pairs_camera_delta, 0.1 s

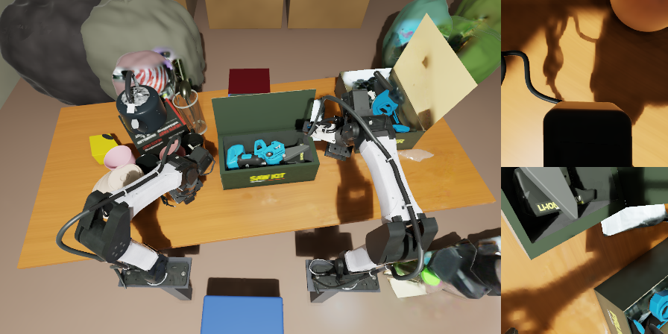R 251 -80 885, -7 1 100, 26 -97 3, 74. L -231 87 997, -28 28 92, 74 -55 39, 39. Camera 978, -2 -52 -85

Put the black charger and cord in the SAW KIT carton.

R: position x=+0 y=+0 z=+0 grip=+1 | L: position x=+14 y=-23 z=-42 rotation rx=+2.7 ry=+9.3 rz=+12.5 grip=-39
